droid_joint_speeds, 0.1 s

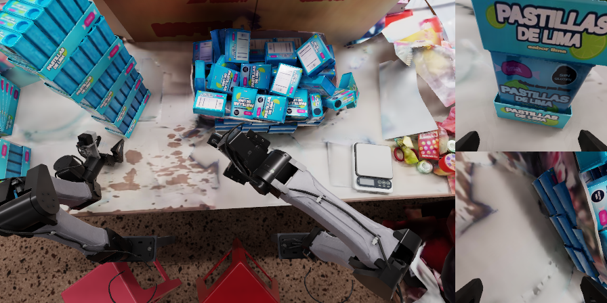R joints 47 83 76 -56 17 -16, 268 -84 195, 50 13 -86, 77 -53 37, 92. L joints 28 111 23 66 38 10, 376 394 42, 93 -21 -31, -20 -98 7, 92. Camera 61 -43 844, 31 0 -95, -2 -100 -1

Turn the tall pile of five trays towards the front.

[0.15, 0.13, -0.03, 0.19, 0.07, 0.00, 0.00, 0.01, -0.03, 0.02, -0.11, 0.03, 0.02, 0.00]
